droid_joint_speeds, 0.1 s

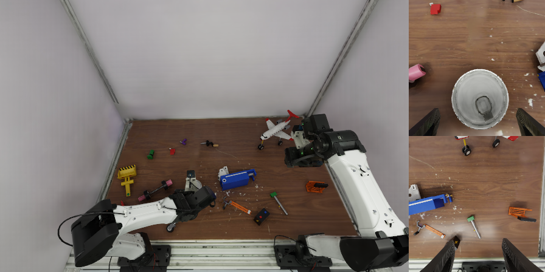R joints 6 76 88 -80 2 5, 275 -279 251, 35 1 -94, 1 -100 0, 61. L joints -60 78 38 -25 -39 -51, 235 121 77, 70 4 -71, 3 -100 -2, 91. Camera -110 37 879, 64 3 -77, 1 -100 -4

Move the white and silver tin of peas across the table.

[0.00, 0.00, 0.00, 0.00, 0.00, 0.00, 0.35, 0.12, 0.11, -0.05, 0.27, 0.05, 0.15, 0.00]
